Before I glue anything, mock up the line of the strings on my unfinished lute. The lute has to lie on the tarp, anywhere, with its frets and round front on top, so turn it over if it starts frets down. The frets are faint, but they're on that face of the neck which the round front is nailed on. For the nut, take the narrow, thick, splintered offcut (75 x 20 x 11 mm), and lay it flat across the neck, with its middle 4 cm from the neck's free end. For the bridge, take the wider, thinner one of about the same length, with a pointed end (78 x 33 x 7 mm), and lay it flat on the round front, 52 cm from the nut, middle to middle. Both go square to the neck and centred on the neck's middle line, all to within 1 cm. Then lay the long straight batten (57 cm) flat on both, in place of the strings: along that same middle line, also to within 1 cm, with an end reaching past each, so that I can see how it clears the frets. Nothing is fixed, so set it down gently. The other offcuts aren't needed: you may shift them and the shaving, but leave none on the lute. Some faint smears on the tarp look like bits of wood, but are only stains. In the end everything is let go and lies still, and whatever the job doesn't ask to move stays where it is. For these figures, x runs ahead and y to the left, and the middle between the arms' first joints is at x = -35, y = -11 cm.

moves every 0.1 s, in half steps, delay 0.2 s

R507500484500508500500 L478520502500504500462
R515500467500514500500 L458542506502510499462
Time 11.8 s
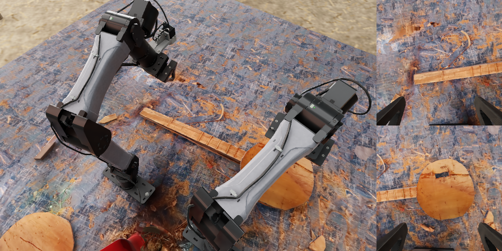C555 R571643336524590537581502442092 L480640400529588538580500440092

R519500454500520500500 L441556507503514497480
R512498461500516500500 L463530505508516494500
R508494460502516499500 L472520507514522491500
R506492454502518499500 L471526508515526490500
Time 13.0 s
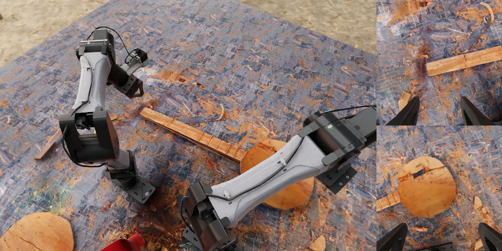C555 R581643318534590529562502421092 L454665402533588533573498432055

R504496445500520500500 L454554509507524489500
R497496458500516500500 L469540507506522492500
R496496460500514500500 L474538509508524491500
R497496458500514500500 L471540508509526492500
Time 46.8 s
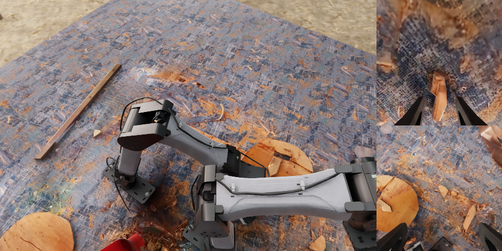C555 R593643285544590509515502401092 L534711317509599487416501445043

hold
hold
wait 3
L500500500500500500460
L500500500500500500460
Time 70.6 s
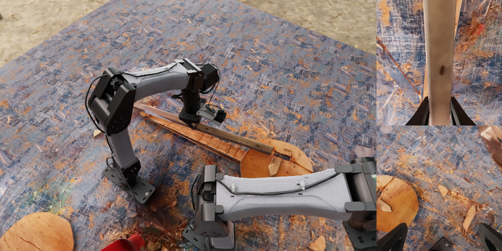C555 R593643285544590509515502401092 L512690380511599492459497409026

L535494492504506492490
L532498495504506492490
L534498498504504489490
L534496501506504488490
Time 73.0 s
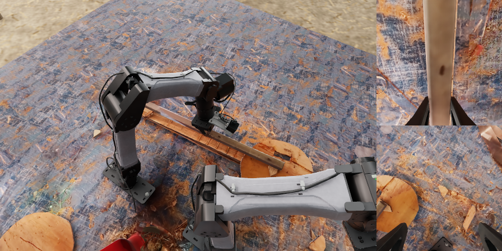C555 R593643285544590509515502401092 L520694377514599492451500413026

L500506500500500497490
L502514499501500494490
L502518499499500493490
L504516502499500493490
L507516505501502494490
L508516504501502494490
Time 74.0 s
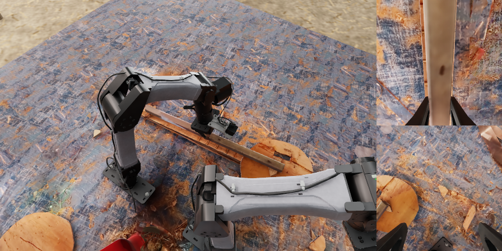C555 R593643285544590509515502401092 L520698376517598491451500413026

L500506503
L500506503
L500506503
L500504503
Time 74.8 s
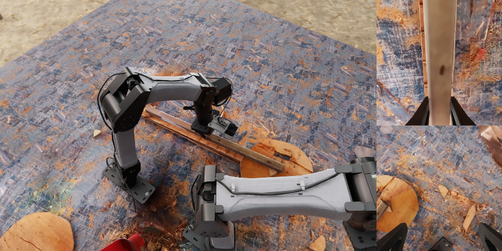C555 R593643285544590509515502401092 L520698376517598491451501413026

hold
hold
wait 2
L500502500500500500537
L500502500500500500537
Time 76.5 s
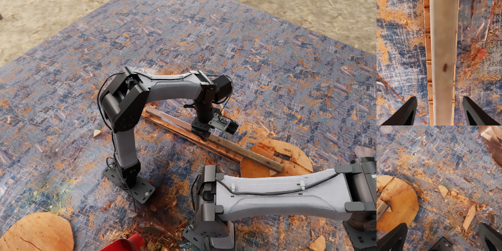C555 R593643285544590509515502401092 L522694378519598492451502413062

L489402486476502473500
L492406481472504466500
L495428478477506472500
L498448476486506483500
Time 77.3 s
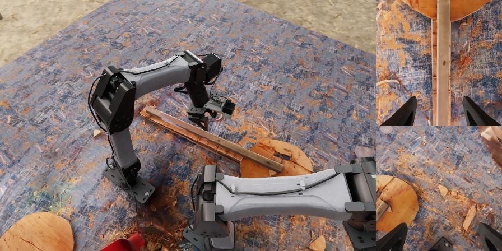C555 R593643285544590509515502401092 L521680377536591478451498413062

L498474491
L498482494
L499492496
hold
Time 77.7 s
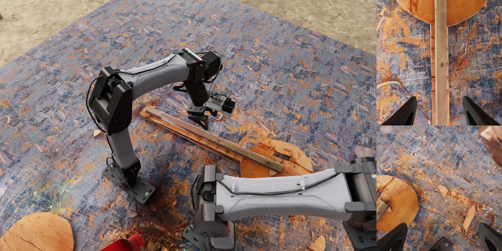C555 R593643285544590509515502401092 L521676376538590478450499413062

hold
hold
hold
hold
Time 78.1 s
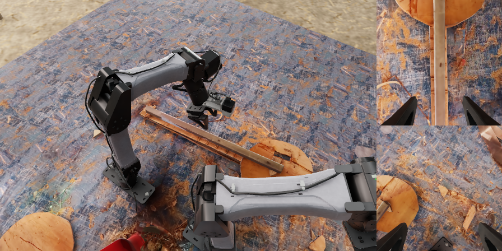C555 R593643285544590509515502401092 L521676376537590477450499413062

hold
hold
hold
hold
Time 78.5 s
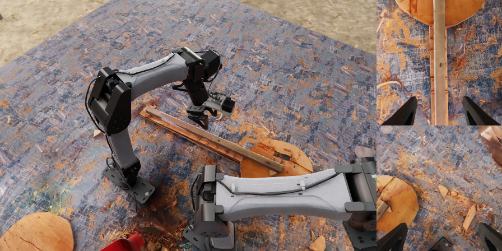C555 R593643285544590509515502401092 L521676376537590477450499413062

hold
hold
hold
hold
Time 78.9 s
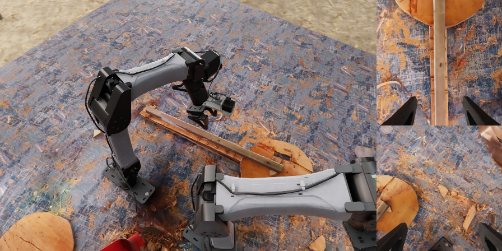C555 R593643285544590509515502401092 L521676376537590477450499413062

hold
hold
hold
hold
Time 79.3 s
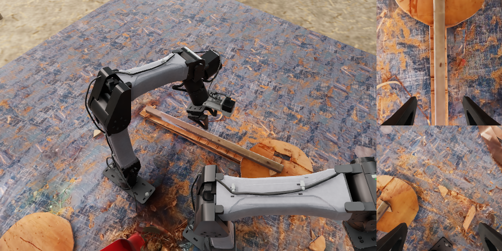C555 R593643285544590509515502401092 L521676376537590477450499413062

done
